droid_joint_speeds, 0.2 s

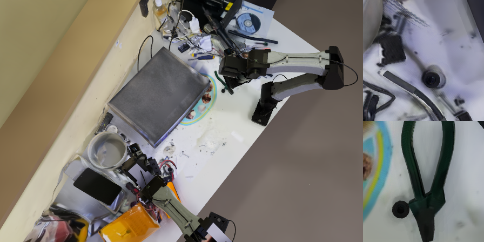R joints 17 56 44 -68 16 53, 173 -308 123, 24 -22 -95, -62 -78 3, 59. L joints -18 91 55 -23 12 18, 353 159 96, 42 -35 -84, -64 -77 0, 37. Camera 142 246 1198, 13 -27 -96, -90 -43 -1

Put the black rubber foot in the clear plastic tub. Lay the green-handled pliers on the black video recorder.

[0.00, 0.01, -0.01, 0.00, 0.01, 0.00, 0.37, -0.01, 0.02, 0.00, 0.01, -0.01, -0.01, 0.61]
